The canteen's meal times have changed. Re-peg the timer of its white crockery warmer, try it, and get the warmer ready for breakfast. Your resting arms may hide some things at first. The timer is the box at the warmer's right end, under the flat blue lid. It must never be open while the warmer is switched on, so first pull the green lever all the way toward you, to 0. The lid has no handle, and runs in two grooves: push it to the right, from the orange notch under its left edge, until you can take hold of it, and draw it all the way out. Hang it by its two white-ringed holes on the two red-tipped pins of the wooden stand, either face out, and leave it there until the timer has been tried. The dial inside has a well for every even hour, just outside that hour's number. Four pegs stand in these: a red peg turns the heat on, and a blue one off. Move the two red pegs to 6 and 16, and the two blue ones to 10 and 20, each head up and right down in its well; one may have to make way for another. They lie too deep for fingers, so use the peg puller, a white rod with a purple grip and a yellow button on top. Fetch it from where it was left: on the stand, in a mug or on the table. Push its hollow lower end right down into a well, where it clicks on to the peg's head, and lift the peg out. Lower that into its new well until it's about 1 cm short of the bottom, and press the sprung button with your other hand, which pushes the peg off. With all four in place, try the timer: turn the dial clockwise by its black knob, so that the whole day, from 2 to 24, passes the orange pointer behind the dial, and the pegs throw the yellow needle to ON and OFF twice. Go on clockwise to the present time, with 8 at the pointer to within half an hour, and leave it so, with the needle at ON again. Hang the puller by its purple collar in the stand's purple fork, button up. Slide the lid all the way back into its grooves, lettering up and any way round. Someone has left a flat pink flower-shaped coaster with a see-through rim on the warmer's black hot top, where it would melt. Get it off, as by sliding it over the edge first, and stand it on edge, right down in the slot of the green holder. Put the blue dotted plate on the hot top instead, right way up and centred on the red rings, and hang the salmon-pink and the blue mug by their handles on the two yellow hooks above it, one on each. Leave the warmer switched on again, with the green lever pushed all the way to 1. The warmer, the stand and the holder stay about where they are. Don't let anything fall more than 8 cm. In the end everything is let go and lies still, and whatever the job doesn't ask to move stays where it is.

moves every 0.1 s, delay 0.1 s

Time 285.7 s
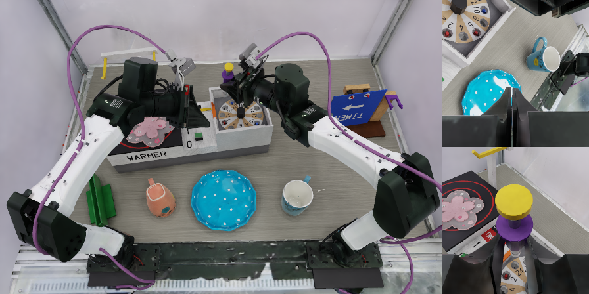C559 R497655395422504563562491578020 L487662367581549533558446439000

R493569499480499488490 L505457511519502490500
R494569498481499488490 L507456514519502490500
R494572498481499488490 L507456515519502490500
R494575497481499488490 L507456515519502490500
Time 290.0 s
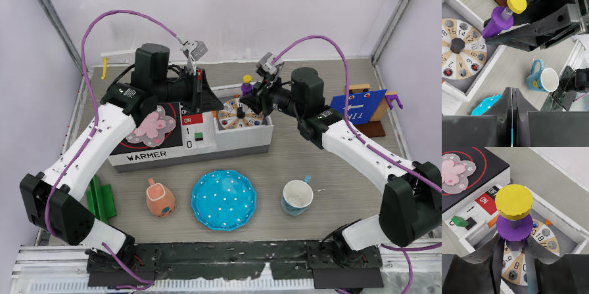C559 R515669395425521562564499577020 L499656378584540536553450431000

R522507498498496499490 L523486521506499497500
R514504495499495500490 L519484518507500497500
R510508494499496499490 L520485518507500497500
R505512493499497499490 L518486517506500497500
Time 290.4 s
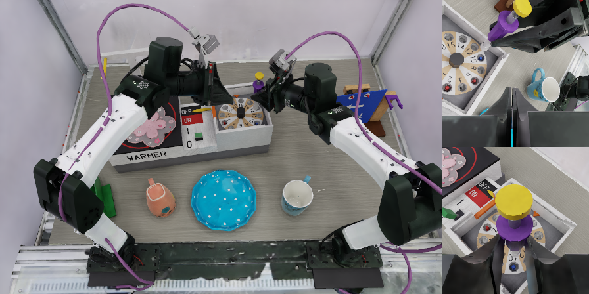C559 R520669396424521562563499578020 L504657382584541536553450432000

R502514492499497499490 L519484517506499496500
R502510493 L516484513506500496500
R502506495 L513486511506500497500
R502504496 L512484511506500497500
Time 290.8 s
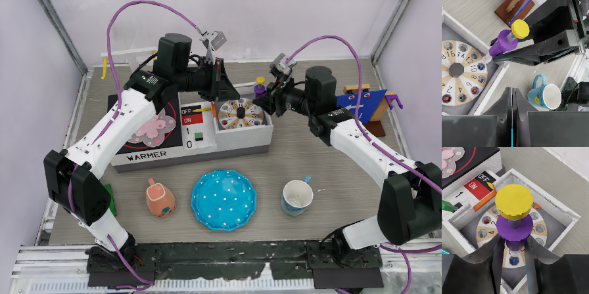C559 R520673395424524560562500578020 L507657386584541536554450432000

R502505497 L512483511506500497500
R501506497 L512485510506500497500
R501505497 L512486509505500497500
R501505497 L512487509505500497500
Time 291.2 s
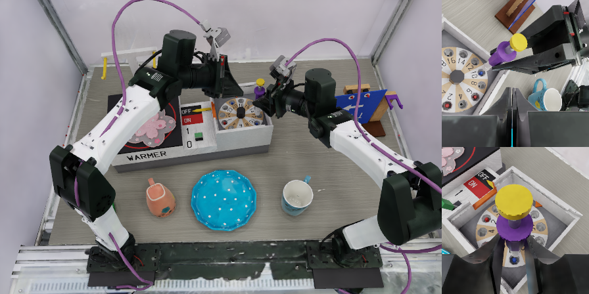C559 R520675395424524560562500578020 L510657388584540536554451431000

R501506498 L511485509505500497500
R501504498 L508486507505500497500
R501503498 L506485505506500497500
R501503498 L505485504505500497500
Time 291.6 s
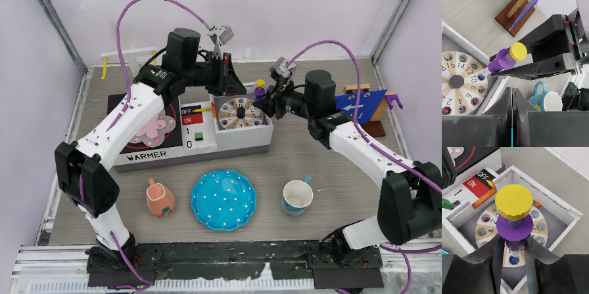C559 R520675395424523561562500578020 L512657389584540537554451431000

R501504497 L505485503505500497500
R501504497 L505485503506500497500
R501504497 L504487503505500497500
L503491502504500498500
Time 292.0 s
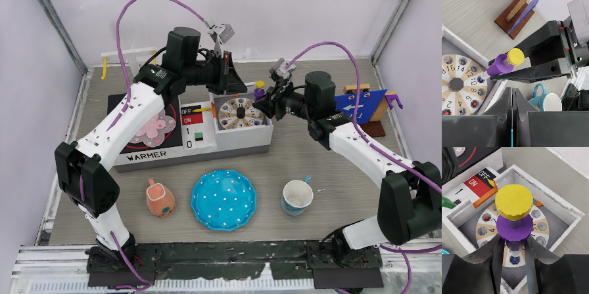C559 R520676394423523559561500579020 L513655390585538538553452430000

L501493502
R502498501 L500496501
R502498501 L500498500
hold
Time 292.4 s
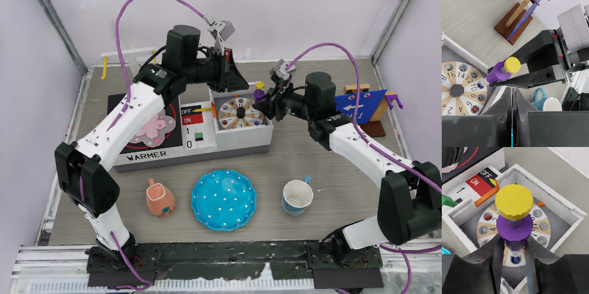C559 R520676394422523559560499580020 L513653391585536539552453429000

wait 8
R500503499
R501506498499501500490
R501511498
R501515498
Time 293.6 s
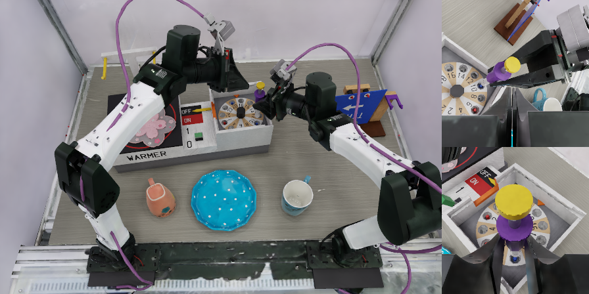C559 R520677394423523559560500580020 L513653391585536539552453429000

R501515500 L504505502
R500513501 L509508504
R500510502 L512510505
R499508503 L510510506
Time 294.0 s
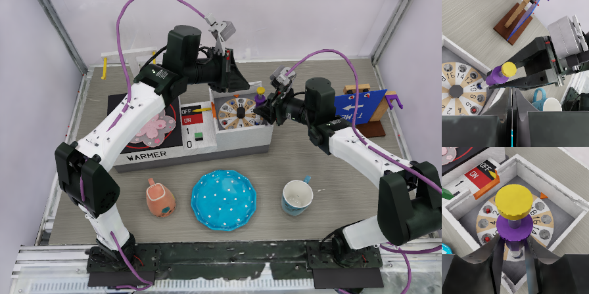C559 R521681393423523559560500580020 L514654390585536538552453429000

R499509503 L510509508
R499510503 L508507509
R500512503 L509506510
R500514503 L510506510
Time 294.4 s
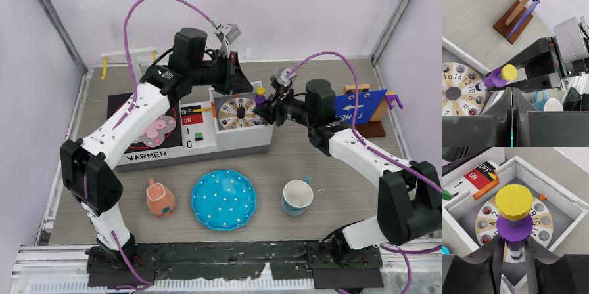C559 R521681393422522559560499580020 L516656391585537538552453429000

R500514503 L511506509
R499515503 L510504509
R499514503 L508501508
R499514503497501499490 L505498507
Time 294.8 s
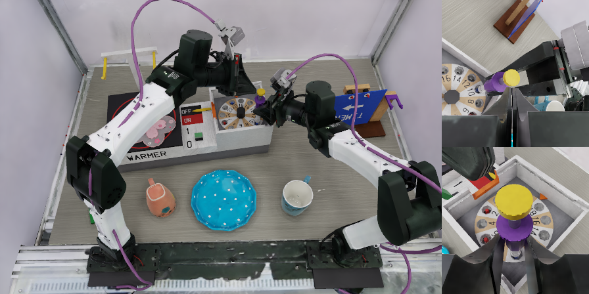C559 R521682393422521559560499580020 L518659391584538537553452430000

R500513503497501499490 L503496507
R500512503497501499490 L503496506
R500512503497501499490 L503496506
R499512503497501499490 L503496506
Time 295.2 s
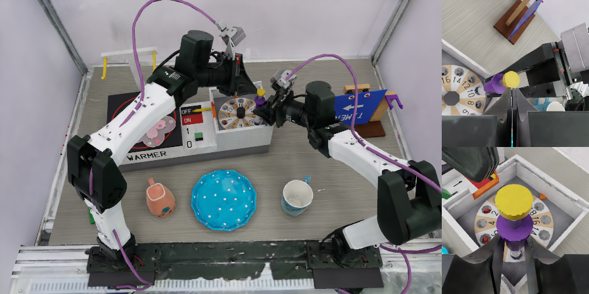C559 R521682393422522559560499580020 L519659392585538538553452429000

R500511503 L503497505
R500507502 L502499504
R500503501 L501500502
hold
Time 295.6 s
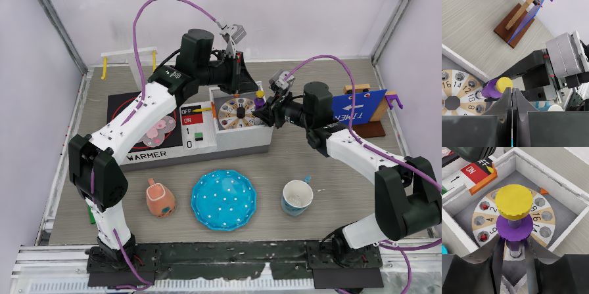C559 R521685394423524559561500579020 L520658393585536538552453429000

hold
hold
L504506502
L508512504
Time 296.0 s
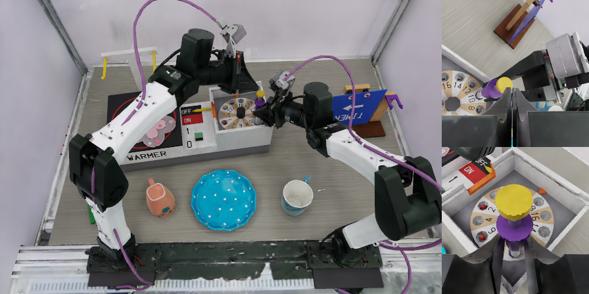C559 R521685394423524560561500579020 L520658393585536539552453429000

L510517504
L510522503
L506524500
L502527499
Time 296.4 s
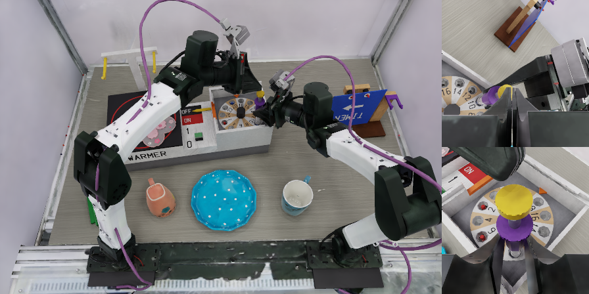C559 R521685394423524560561500579020 L522661395585535539552453428000

L500528499
L500524499
L500520498
L499518497
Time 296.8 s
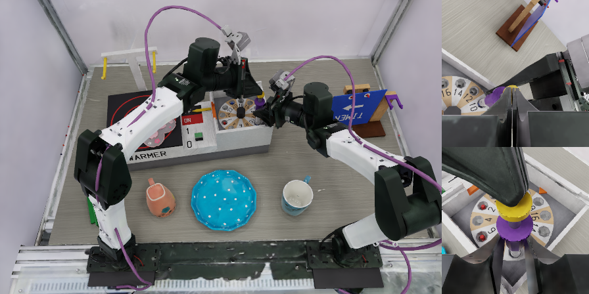C559 R521685394423524560562500579020 L523665396586533540551454428000

R500498500 L498521496497500502500
R500496500 L497522495497500503500
R500495500 L497525495496500503500
R500493500 L497526494496500504500
